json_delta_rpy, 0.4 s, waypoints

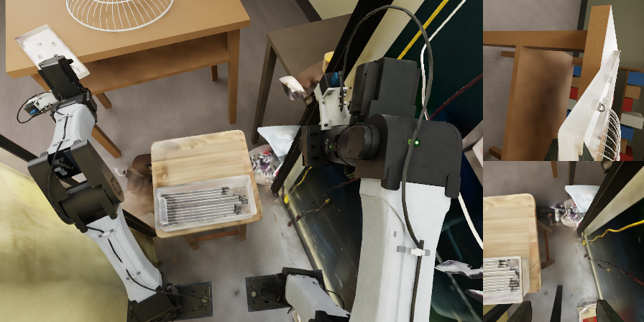R 273 -189 307, 49 2 -87, 2 -100 -1, 50. L 611 444 126, 69 57 -45, 36 26 90, 14. Camera 62 -5 732, 40 -8 -91, -9 -99 4

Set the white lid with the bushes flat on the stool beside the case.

{"right": {"position": {"x": -0.2, "y": 0.3, "z": 0.1}, "rotation": {"roll": 0.0, "pitch": 0.0, "yaw": 0.1}}, "left": {"position": {"x": -80.2, "y": -113.5, "z": 31.2}, "rotation": {"roll": 0.6, "pitch": -2.7, "yaw": -27.3}, "grip": 0.00}}
